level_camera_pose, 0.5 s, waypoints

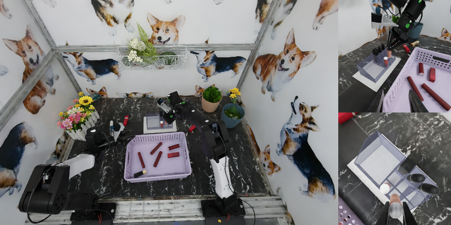R -16 784 606, -42 84 35, 64 0 77, 18. L -200 722 453, 82 19 54, 56 -2 -83, 35. Camera 889, 0 77 64, 100 0 0
R496696402458584535564500577018 L450680363582519554556498417035

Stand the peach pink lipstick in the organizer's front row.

R496699402458584536564500577004 L450680363582520554556498417035
